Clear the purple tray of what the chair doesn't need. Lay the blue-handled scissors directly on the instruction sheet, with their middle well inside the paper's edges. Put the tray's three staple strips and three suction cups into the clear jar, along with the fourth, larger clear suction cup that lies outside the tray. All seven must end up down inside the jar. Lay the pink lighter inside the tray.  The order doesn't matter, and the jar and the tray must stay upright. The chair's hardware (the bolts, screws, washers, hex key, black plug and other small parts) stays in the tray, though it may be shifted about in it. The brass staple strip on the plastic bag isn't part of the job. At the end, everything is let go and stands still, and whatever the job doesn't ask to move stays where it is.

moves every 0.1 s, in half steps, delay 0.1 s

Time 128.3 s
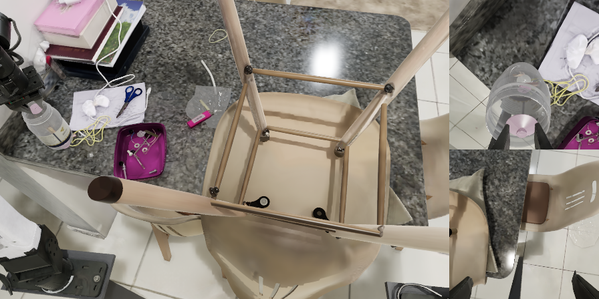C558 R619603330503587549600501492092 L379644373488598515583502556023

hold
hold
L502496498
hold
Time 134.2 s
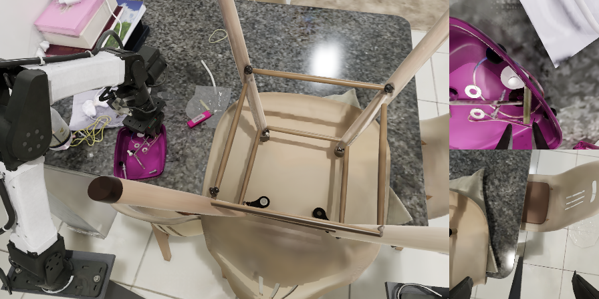C558 R619603330503587549600501492092 L443675374501600502546497589016

L500518504
L500518502
L498518500
L498516498496504500500
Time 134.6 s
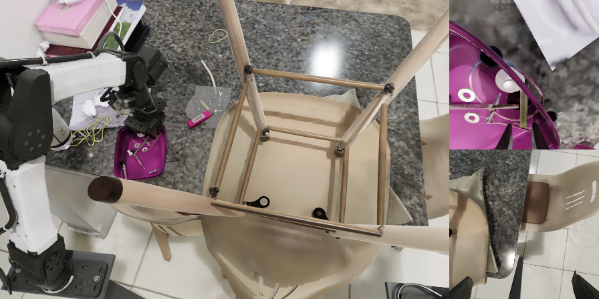C558 R619603330503587549600501492092 L443676375502600504546496589016

L498516496496504500500
L498516496496504500500
L496516497496504502500
L496516497
L496516497
L496516497
L498502500
L500488502
L500482498
L502476498
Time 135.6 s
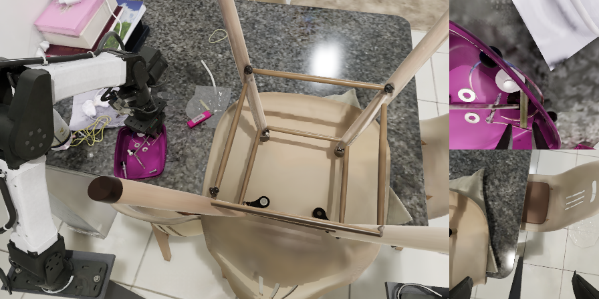C558 R619603330503587549600501492092 L443676374501600503546497588016

L504482498
L506488497
L504490498
L502496496
